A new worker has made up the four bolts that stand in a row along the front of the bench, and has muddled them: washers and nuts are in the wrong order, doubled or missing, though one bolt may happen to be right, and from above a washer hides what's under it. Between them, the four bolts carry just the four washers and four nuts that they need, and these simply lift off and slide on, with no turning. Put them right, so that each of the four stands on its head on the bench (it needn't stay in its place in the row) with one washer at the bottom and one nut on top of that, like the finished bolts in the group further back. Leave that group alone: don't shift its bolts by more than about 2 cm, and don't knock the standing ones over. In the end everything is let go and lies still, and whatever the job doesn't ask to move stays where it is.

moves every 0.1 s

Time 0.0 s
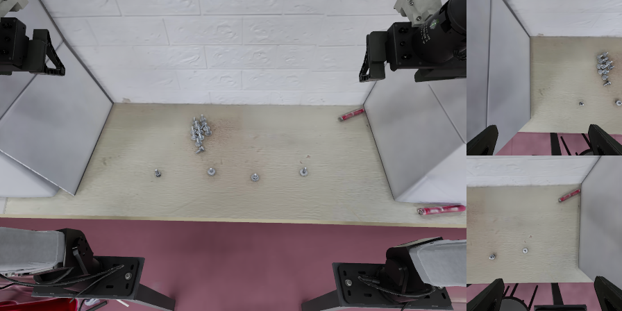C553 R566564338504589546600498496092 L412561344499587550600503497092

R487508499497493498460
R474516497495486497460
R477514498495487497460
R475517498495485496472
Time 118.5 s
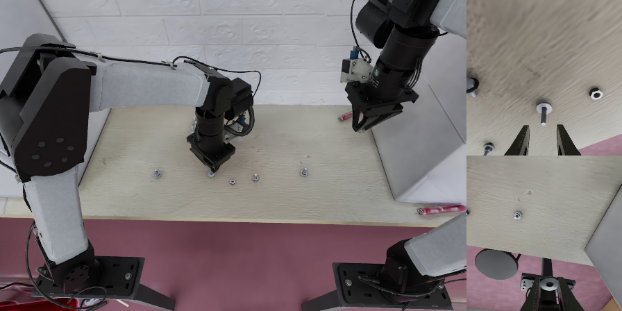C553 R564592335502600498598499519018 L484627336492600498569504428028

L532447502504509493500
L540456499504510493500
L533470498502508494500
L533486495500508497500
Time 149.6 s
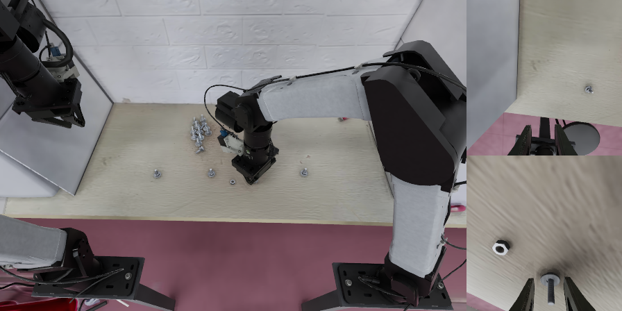C553 R511635331502600494568503573031 L414592341498599515599500511025

R493466508504501504500
R491458510505501505500
R488453510506494505494
R486451507507488504494
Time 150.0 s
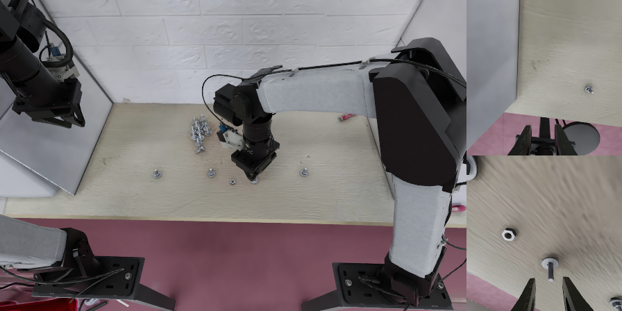C553 R511629330503600492567503574027 L414592341498599515599500511025

R477456505507482504500
R470462502507479504500
R465476500507478503500
R466492498506478501500
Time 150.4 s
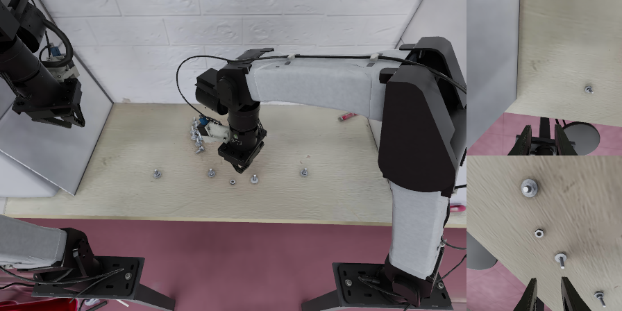C553 R502620330500600497551503586026 L414592341498599515599500511025

R478500499504484498500
R489505502503491498500
R494505507503496500500
R495508508503498501500
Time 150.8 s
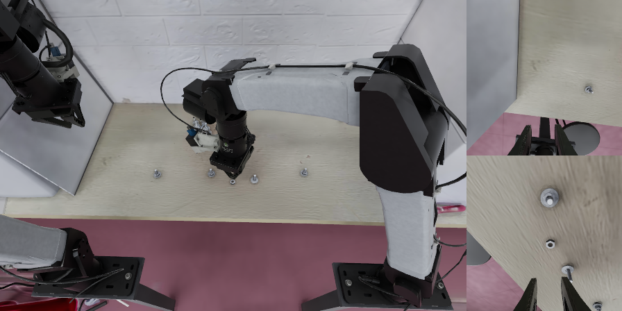C553 R498624328502600497543502590026 L414592341498599515599500511025

R496511507503498501500
R500512504
R502512502
R502510502
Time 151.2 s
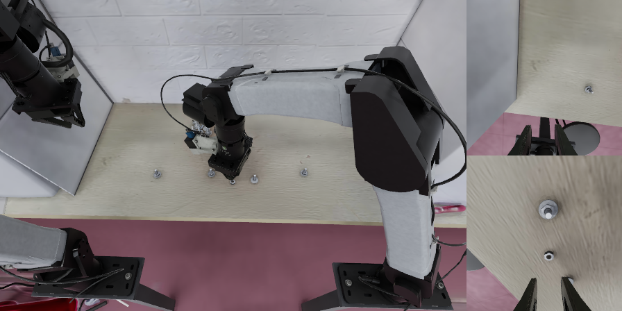C553 R497627329501600498542501591026 L414592341498599515599500511025

R502510502
R502509502
R502510502
R502508502
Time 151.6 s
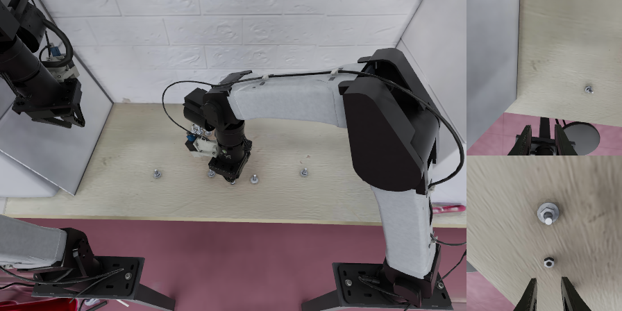C553 R497630329501600498542501591026 L414592341498599515599500511025

R502506502
R502503502
R502501502
R502501502
R502501502
R502501502
R502501502
R502501502
R502501502
R502500502
R501500502
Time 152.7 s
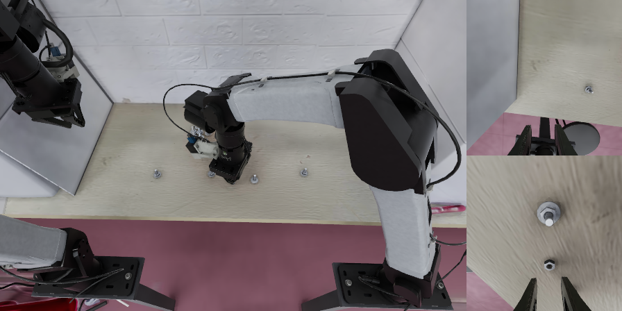C553 R497631329501600498542501591026 L414592341498599515599500511025

R501500503
R501500502
R501500502
R501500502
R501500503
R501500503
R501500502
R501500502
R501500502
R501500502
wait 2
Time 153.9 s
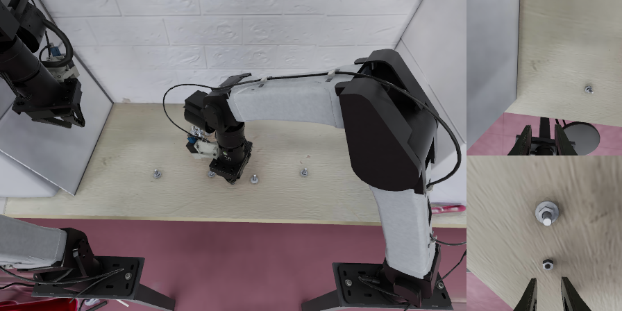C553 R497631330502600499542500591026 L414592341498599515599500511025

hold
hold
hold
R499504500
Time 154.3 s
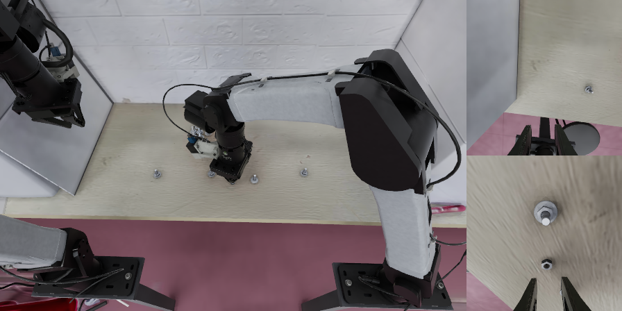C553 R498631330502600499541500591026 L414592341498599515599500511025

R498507499
R498509498
R499511497
R499509497
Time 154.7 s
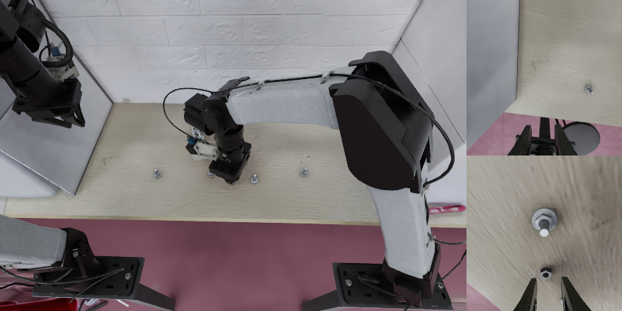C553 R497634331502600500541500591026 L414592341498599515599500511025

R499509496
R499509496
R499506496
R500504496
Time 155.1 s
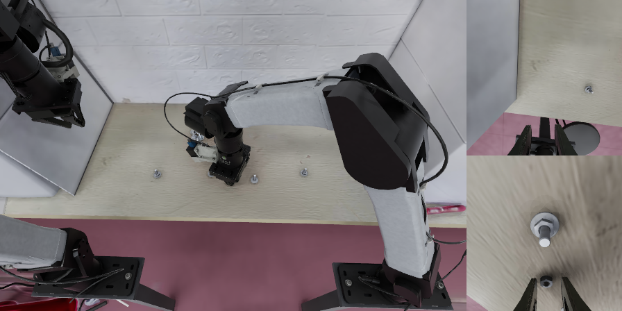C553 R497636330502600500541500591026 L414592341498599515599500511025

R499502497
R499501497
R499501497
R499501497
R499501497
R499501497
R499501497
R499501497
R499501497
R500501498
hold
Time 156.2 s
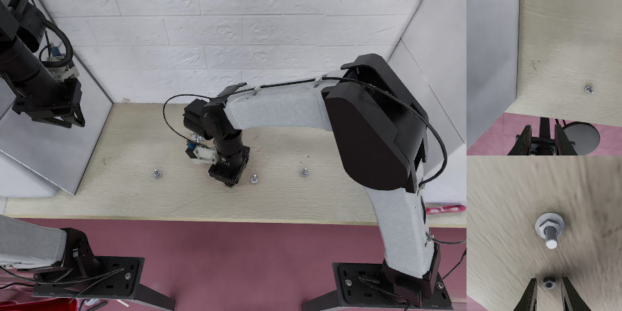C553 R496636330502600499541500591026 L414592341498599515599500511025

hold
hold
R500500500500500500482
R500500500500500500482
R500500500500500500492
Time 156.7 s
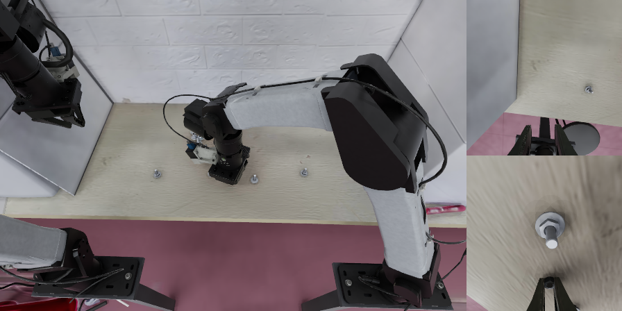C553 R497637330502600499541500591010 L414592341498599515599500511025

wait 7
R496489502501500502500
R493479505503500504500
R492475506503500504500
R491470506503500504500
R494456506503507505500
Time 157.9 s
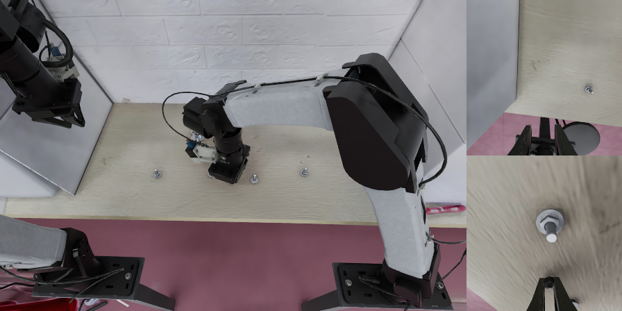C553 R497635330503600499541500591010 L414592341498599515599500511025

R497444505502513506500
R506437506502519507500
R513432510504522509500
R524446511504523509500
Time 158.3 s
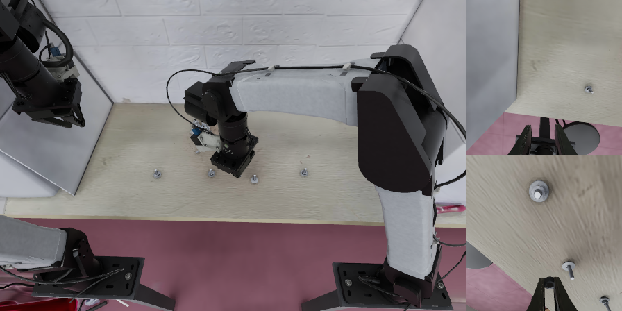C553 R501623329505600497554500584011 L414592341498599515599500511025

R530462512503522509500
R533477506501518506500
R520492502500512505500
R506500502501506505500
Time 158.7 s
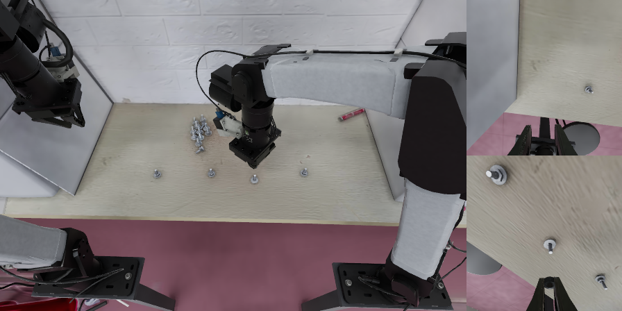C553 R510619331502600497567500574011 L414592341498599515599500511025

R499503502501503505500
R499502502500502504500
R499501502500502504500
R500501502500502503500
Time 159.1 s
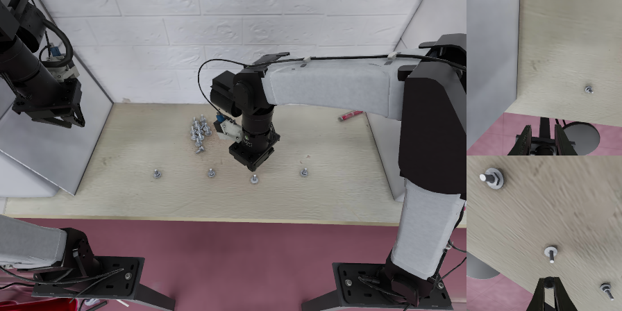C553 R510623331501600498568501574011 L414592341498599515599500511025

R500502501500502503500
R500503502500502503500
R501504502499502502500
R501504501499502502500
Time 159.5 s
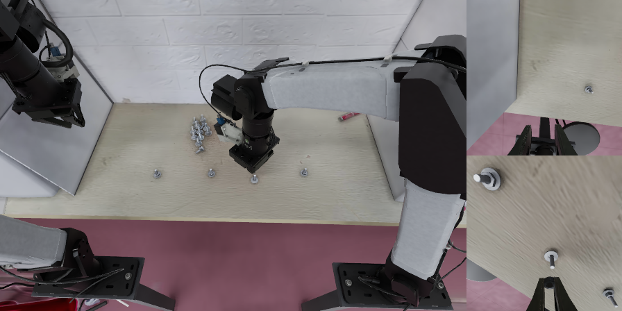C553 R510625331500600499568501574011 L414592341498599515599500511025

R500504502499502502500
R501502501
hold
hold
hold
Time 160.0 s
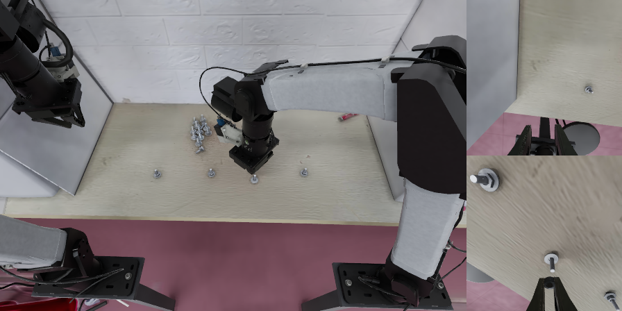C553 R509626331500600499568501573011 L414592341498599515599500511025

hold
hold
hold
hold
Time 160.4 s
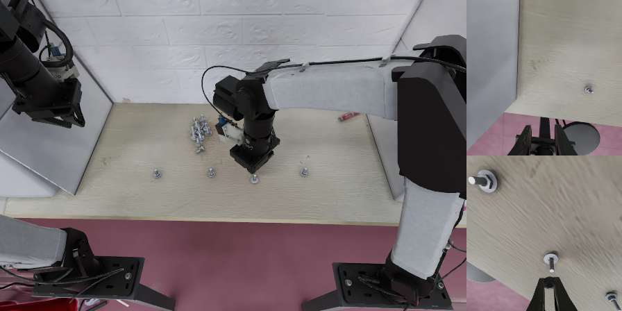C553 R510626331499600498569502572011 L414592341498599515599500511025

hold
hold
R501502500
R502505500499500499500
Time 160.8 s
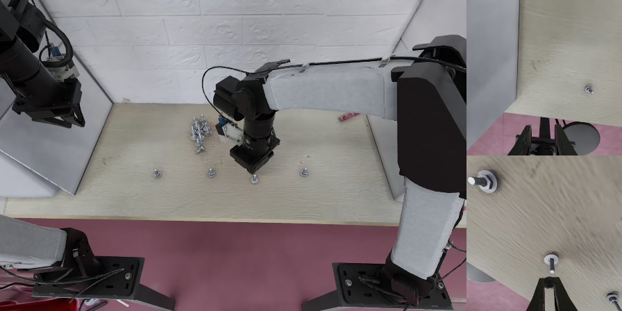C553 R510626331498600498569503572011 L414592341498599515599500511025

R503507500
R503508500498501498500
R504510499498501497500
R503508499
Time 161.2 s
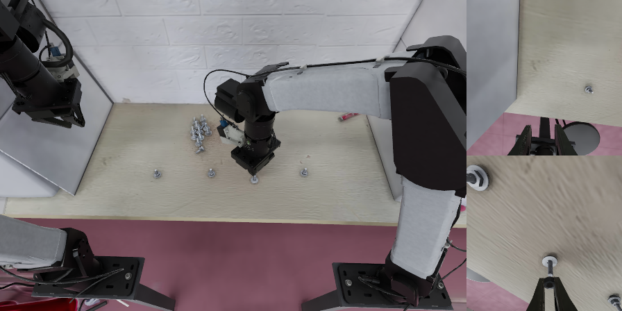C553 R511628331500600496570503572011 L414592341498599515599500511025

R502505499
R501503500
R501502500
R501502500
R501502500
R501502500
R501502500
R501502500
hold
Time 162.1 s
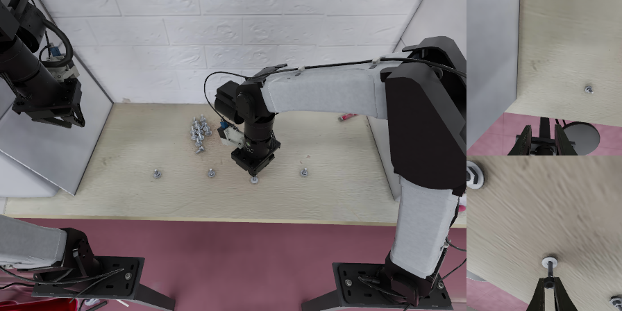C553 R511629331500600496570503571011 L414592341498599515599500511025

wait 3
R501503500
R501506499499499499500
R501506499
R500504500
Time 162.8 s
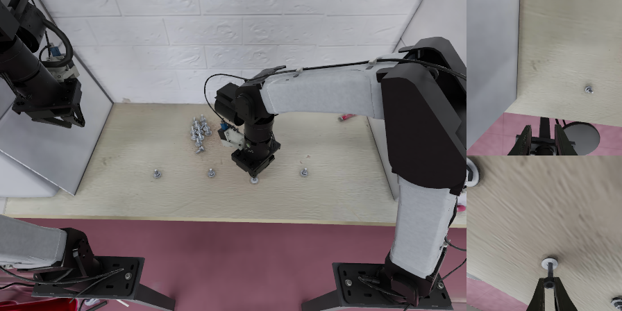C553 R511630331501600495570503571011 L414592341498599515599500511025

R500503500
R500503500
R500503500
R500502500
R500503500
R500502500
R500502500
R500503500
R500502500
R500502500
R500502500
R500502500
R500502500
R500502500
R500502500
R500502500
R500502500
R500502500
R497489503501500501500
R494475506503500503500
R488456503505499506500
R481438501508499509500
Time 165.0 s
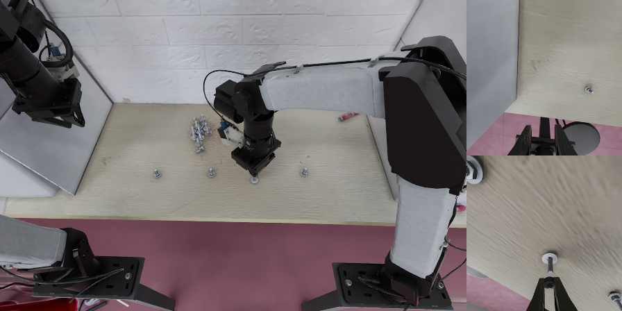C553 R511627331502600494570503571011 L414592341498599515599500511025

R485453499507499507500
R490470497505500506500
R494480497504500504500
R497488500503501503500
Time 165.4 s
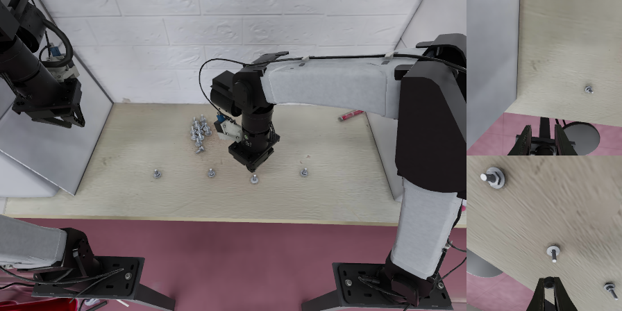C553 R509622330500600496569503572011 L414592341498599515599500511025

R499493502503501503500
R500496502502501503500
R501498502502501502500
R500498502502500502500
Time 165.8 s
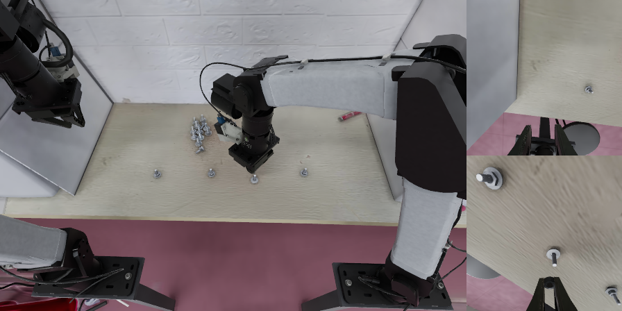C553 R509624330500600496569503572011 L414592341498599515599500511025

R500499502
R501500502
R501500503
R501500503
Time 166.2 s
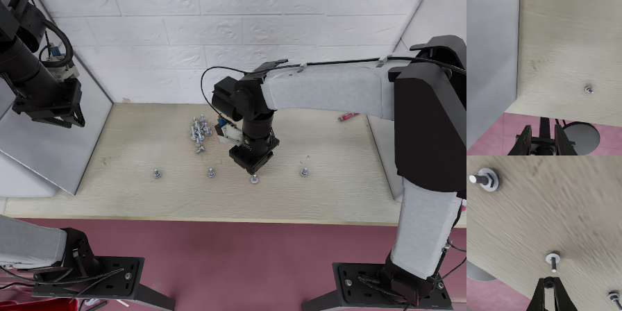C553 R509626331499600497569503572011 L414592341498599515599500511025

R501499502
R501497501
R501495501
R500494501
R500494501
R500494501
R500494501
R500494501
R500494501
R500494501
R500494501
R500495501
R499495501
R499495501
R499495501
R499495501
R499495501
R499495500
R499495500
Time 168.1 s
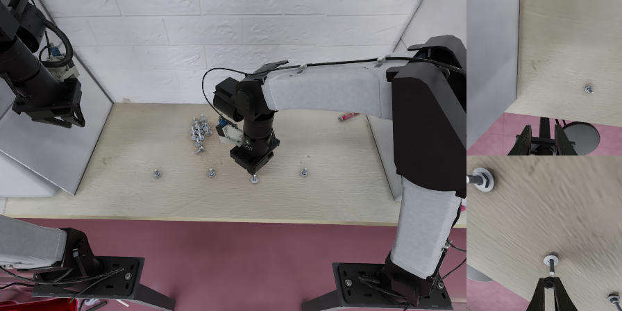C553 R510627331499600497569503572011 L414592341498599515599500511025

R499496500
R499497500
R499497500
R499498500
R499498500
R499498500
R501500500
R502503500499501500500
R503506500499501499500
R504509500498501498500
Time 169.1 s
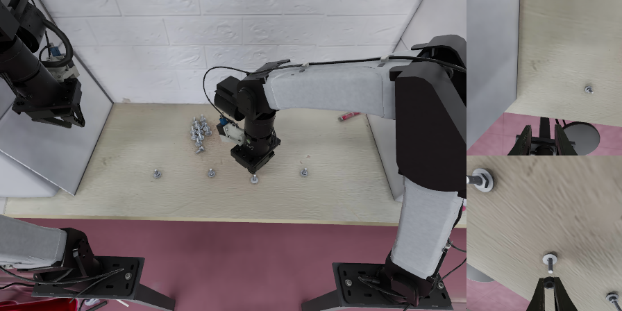C553 R510626332499600497570503572011 L414592341498599515599500511025

R504511499498501498500
R503510499
R502510499
R501509499
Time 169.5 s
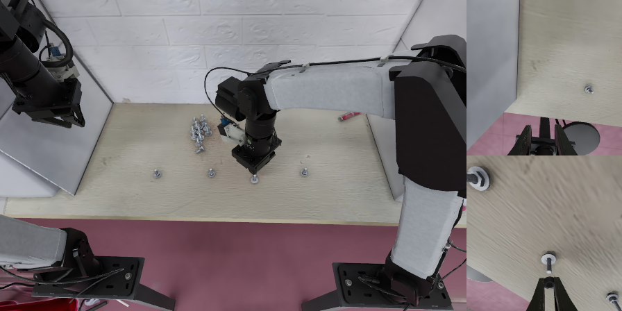C553 R511627332499600497570503571011 L414592341498599515599500511025

R501509499
R501508499
R501508499
R501509499
R501508499
R501509499
R501509499
R501509499
R501509499
R501509499
R502508498
R502508498
R501507499
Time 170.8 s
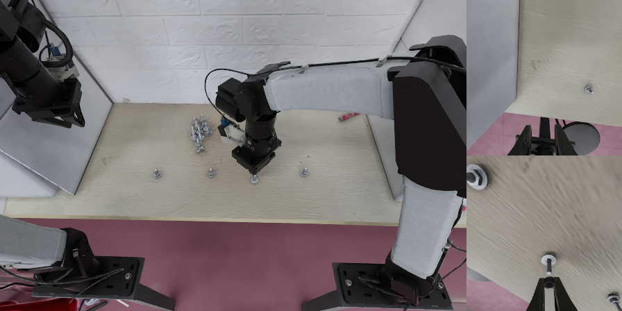C553 R511628331499600497570503571011 L414592341498599515599500511025

R501506499
R501505500
R501505500
R501505500
R501505499
R501505499
R501505499
R500505499
R500505500
R500504500
R500503500
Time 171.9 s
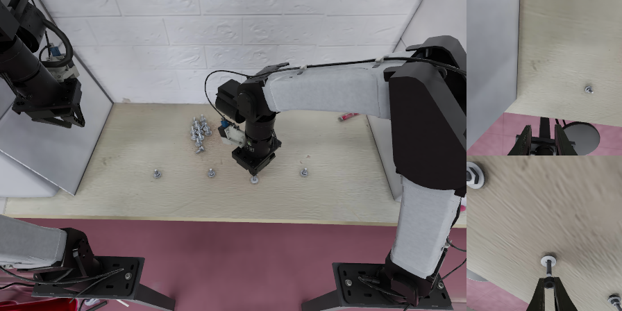C553 R511628331500600496570503571011 L414592341498599515599500511025

R500502500
R500502500
R500503499
R499504499
R499504499
R500504499
R500503499
R500503499
R500503499
R500503499
R500503499
R500502499
R500502499
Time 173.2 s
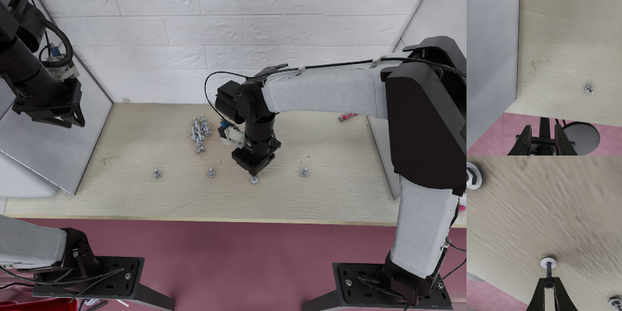C553 R511629331500600496570503571011 L414592341498599515599500511025

hold
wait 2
R500503499499500499500
R501506498498500498500
R500505498
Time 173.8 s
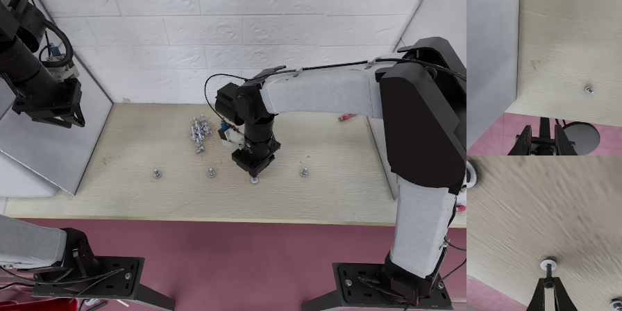C553 R511631331501600495570503571011 L414592341498599515599500511025

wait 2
R499498500
R499498500
R499497500
R499498501
R499498501
R498498501
R499498501
R499498501
R499498501
R499498501
R499498501
R498498501
R498498501
R498498502
R498498502
R498498502
R498498502
R498498502
R498498502
R498498502
R498498501
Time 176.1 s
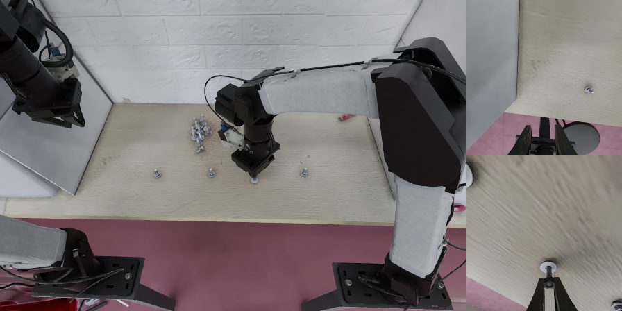C553 R511631331502600494570503571011 L414592341498599515599500511025

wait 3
R501502500
R501504500499500499500
R501507499499500500500
R500510500
R501508499
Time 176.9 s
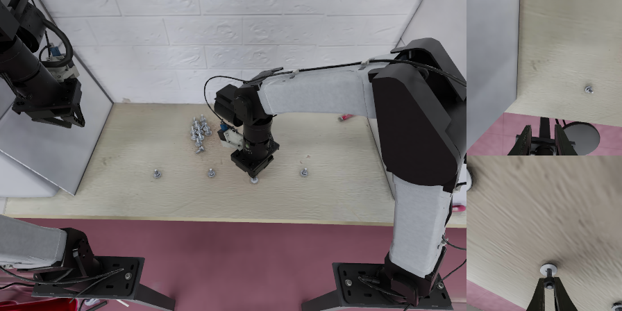C553 R511632332501600494570503571011 L414592341498599515599500511025

R502508497
R503507496
R503506496
R503506496
R503506496
R503506496
R503506496
R503506496
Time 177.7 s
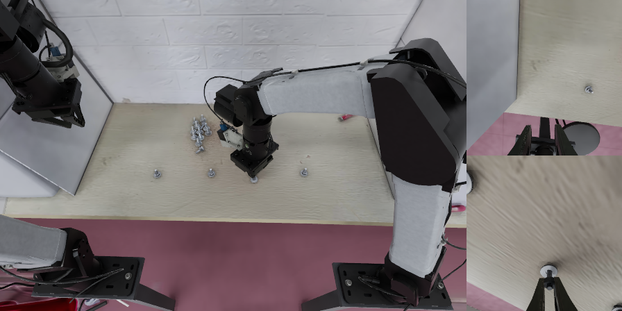C553 R510632332501600495570503571011 L414592341498599515599500511025

R503506496
R503505496
R502504497
R501502498
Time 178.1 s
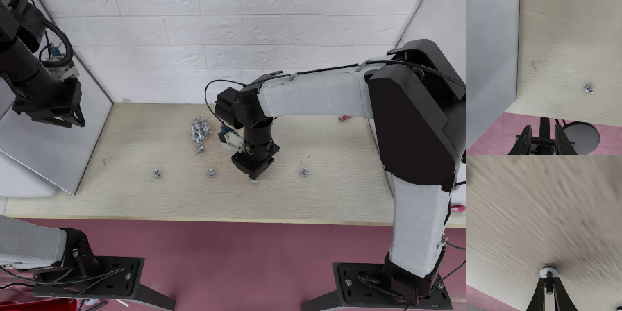C553 R511633331502600494570503571011 L414592341498599515599500511025

hold
hold
hold
R500500499501499500514
R500500500501499500514
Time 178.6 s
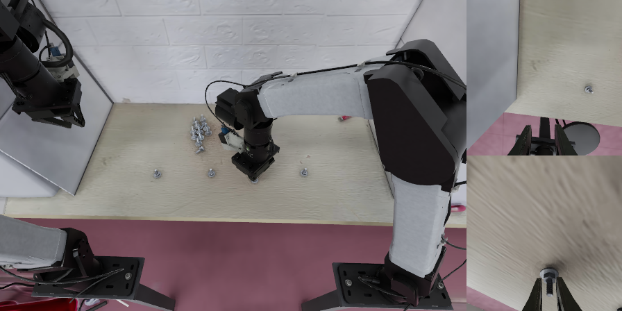C553 R511634331502600494570503571020 L414592341498599515599500511025

R501499500501500500509
R500498501
R500498501
R500497501
R497486504502500502500
R494475508504500504500
R493469508504500504500
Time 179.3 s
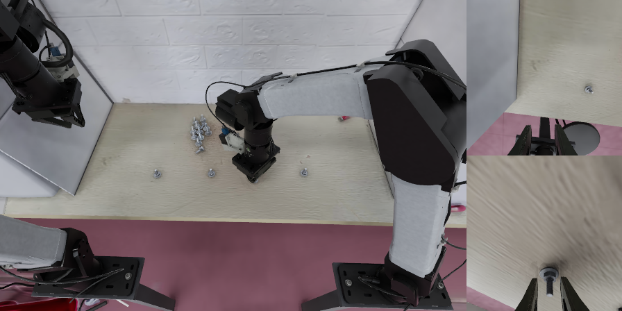C553 R512634331502600493570503571024 L414592341498599515599500511025

R491463509505499505500
R500448510507505506500
R511435509509511506500
R525429512511516507500
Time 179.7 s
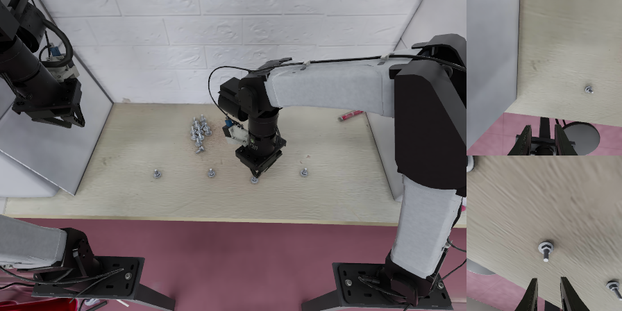C553 R515624330502600493574503568024 L414592341498599515599500511025

R535432515513519507500
R540446513511518505500
R542459508509516503500
R542470504507514501500
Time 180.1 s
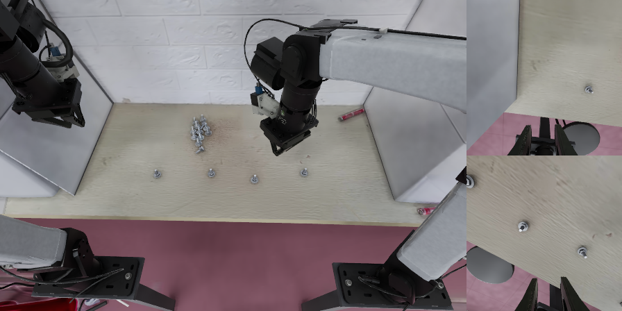C553 R527608333496600502585503553024 L414592341498599515599500511025

R543474502506514500500
R544473502506513500500
R544473502507513500500
R545474502507512500500
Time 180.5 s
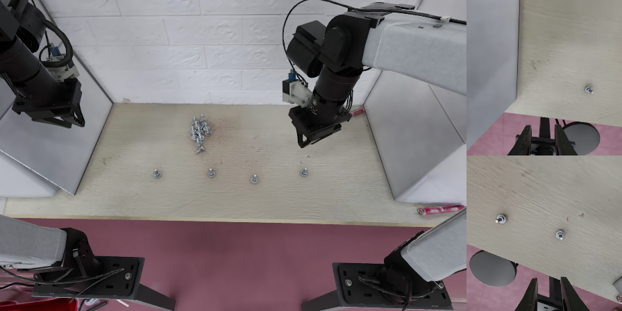C553 R538603334496600505591502542024 L414592341498599515599500511025

R545476501507512499500
R543478500506511499500
R531482499505507499500
R527484499505505499500
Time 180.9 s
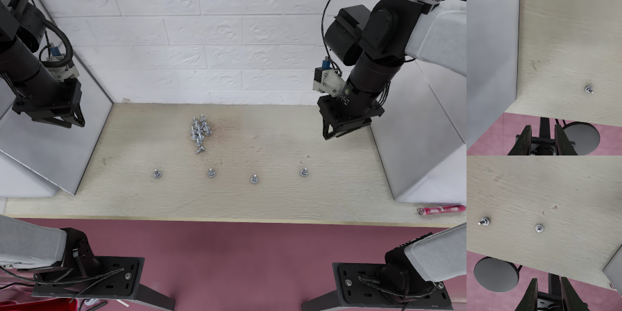C553 R552598335496599509596501527024 L414592341498599515599500511025

R524486498504504498500
R524486498504504498500
R521486498504503498500
R519487498505502499500
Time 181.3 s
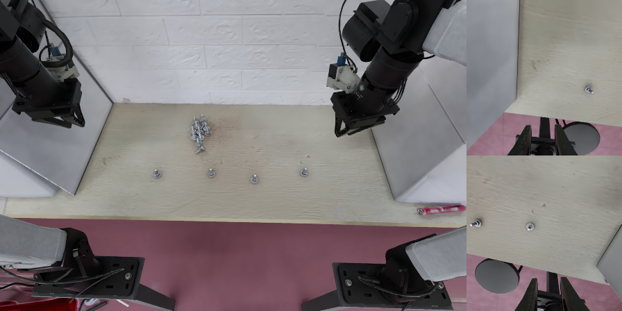C553 R557596335497599510598501522024 L414592341498599515599500511025

R516487498505502499500
R515487497505501498500
R513488497504501498500
R514489497503502498500
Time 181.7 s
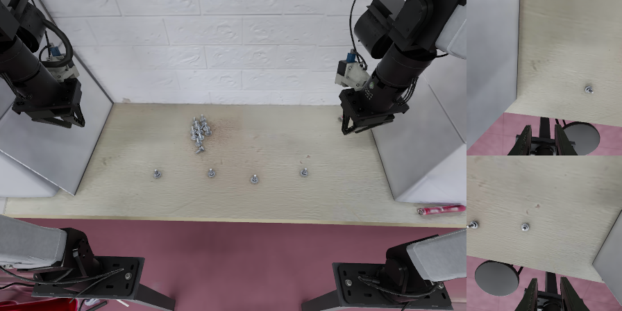C553 R560595335497599512598501520024 L414592341498599515599500511025

R514489497504502498500
R511488498504501499500
R508489497504500499500
R506490497504499499500
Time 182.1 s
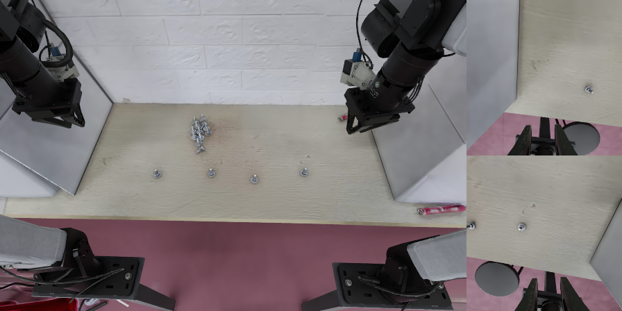C553 R563595335497599512598501518024 L414592341498599515599500511025

R504490497504499499500
R504490497503500499500
R504491497503500499500
R504491497503500499500
R504491497503500499500
R504491497503500499500
R504491497503500499500
R504491497503500499500
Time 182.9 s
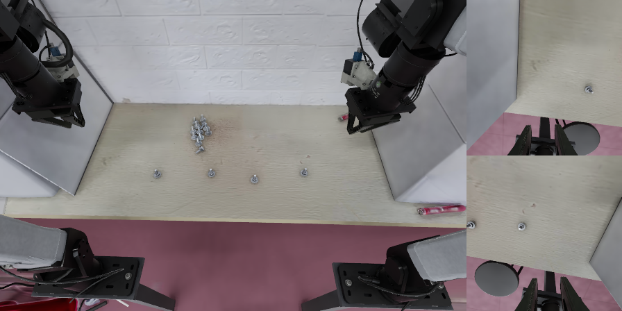C553 R563594335497599512598501518024 L414592341498599515599500511025

R504491498503500499500
R504494500
R502496501
R502497501
